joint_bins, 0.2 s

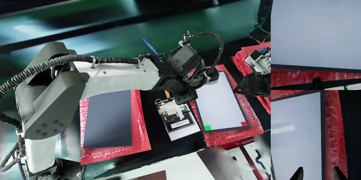R joints -6 104 68 -47 -24 -16, 350 -278 53, 15 39 -91, 22 -91 -36, 42. L joints -49 123 86 -19 13 18, 319 -110 40, 18 -55 -81, -94 -33 1, 0. Camera 40 2 564, 45 15 -88, 17 -98 -8

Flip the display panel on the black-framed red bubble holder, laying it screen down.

127 129 128 128 127 126 115 128 130 127 130 130 131 0
